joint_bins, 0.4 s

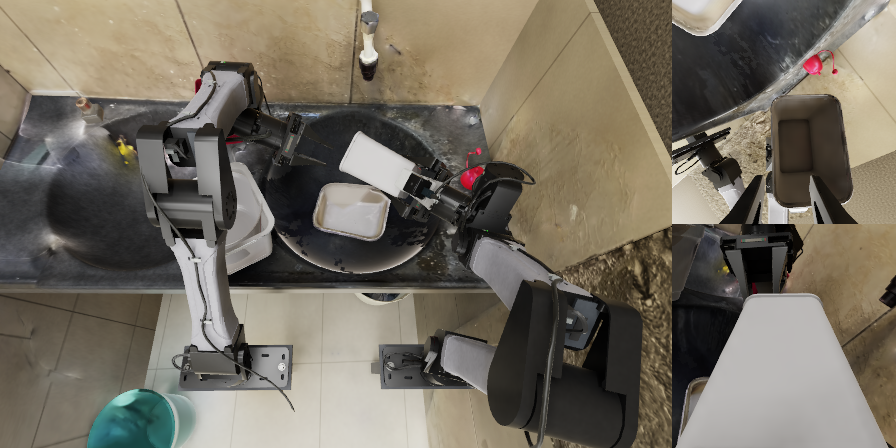R joints -13 79 27 26 -61 -58, 336 -115 151, 63 75 -20, 70 -45 55, 70. L joints -2 129 108 -85 66 -32, 392 26 141, -15 -90 -41, 72 -38 58, 34. Camera -5 14 701, 40 -2 -92, -1 -100 2

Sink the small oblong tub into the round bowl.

128 128 128 127 127 129 181 128 128 128 128 128 128 98
